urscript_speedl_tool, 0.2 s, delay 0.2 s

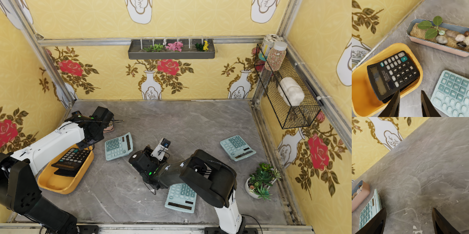R -122 771 482, -5 44 90, 80 56 -22, 64. L -411 686 488, -58 73 37, 70 20 69, 30. Camera 859, -2 75 67, 100 3 0

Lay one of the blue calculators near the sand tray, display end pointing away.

speedl(in_tool([-0.099, -0.122, -0.005, 0.00, 0.01, 0.33]), a=5) # right
rq_move(128) # right
speedl(in_tool([0.061, -0.078, 0.038, -0.10, -0.07, -0.43]), a=5) # left
rq_move(171) # left
